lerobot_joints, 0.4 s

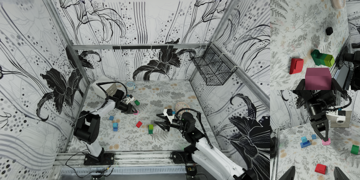R joints 24 41 19 8 -44 -2, 192 -95 219, 36 91 -18, 91 -39 -13, 59. L joints -22 99 67 -40 51 -10, 289 58 139, -9 -78 -61, -31 -57 76, 31. Camera -119 54 906, 64 0 -77, -2 -100 -1
{"right_j1.pos": 24.1, "right_j2.pos": 40.8, "right_j3.pos": 18.8, "right_j4.pos": 7.5, "right_j5.pos": -44.1, "right_j6.pos": -2.0, "right_grip.pos": 65, "left_j1.pos": -21.6, "left_j2.pos": 98.7, "left_j3.pos": 67.4, "left_j4.pos": -40.2, "left_j5.pos": 51.4, "left_j6.pos": -10.2, "left_grip.pos": 34}

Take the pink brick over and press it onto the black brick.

{"right_j1.pos": 32.1, "right_j2.pos": 51.7, "right_j3.pos": 18.0, "right_j4.pos": 33.5, "right_j5.pos": -43.7, "right_j6.pos": 0.2, "right_grip.pos": 66, "left_j1.pos": -23.4, "left_j2.pos": 82.3, "left_j3.pos": 44.4, "left_j4.pos": 6.8, "left_j5.pos": 67.4, "left_j6.pos": -56.1, "left_grip.pos": 0}
